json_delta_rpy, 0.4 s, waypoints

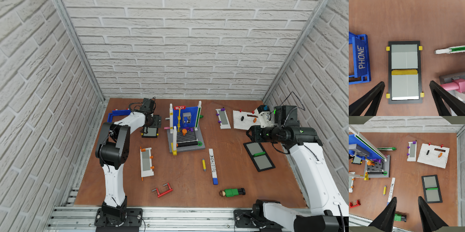R 296 -282 257, 56 17 -81, 14 -98 -11, 42. L 488 210 58, 48 -2 -88, -3 -100 1, 88. Camera -121 68 897, 62 0 -78, 1 -100 1

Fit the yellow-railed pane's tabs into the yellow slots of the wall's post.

{"right": {"position": {"x": -29.7, "y": -40.3, "z": 15.0}, "rotation": {"roll": -4.9, "pitch": 1.9, "yaw": -11.3}, "grip": 0.49}, "left": {"position": {"x": 7.0, "y": 1.9, "z": 1.9}, "rotation": {"roll": 0.2, "pitch": -0.9, "yaw": 0.5}, "grip": 0.99}}
